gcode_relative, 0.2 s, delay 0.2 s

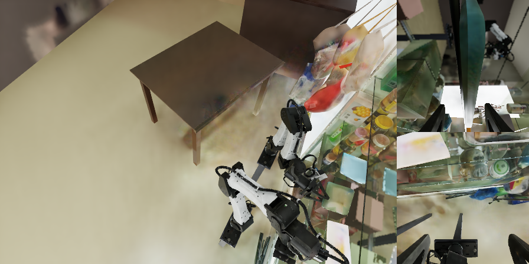R 191 -277 416, 46 -1 -89, -1 -100 1, 94. L 290 29 267, 97 -23 -3, 2 -2 100, 48. Camera -51 -518 1315, -27 46 -85, 86 51 0

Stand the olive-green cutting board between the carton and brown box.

T2 G91 G1 X0.1 Y-0.4 Z-0.8 A0.3 B0.1 C-0.2 S43.8
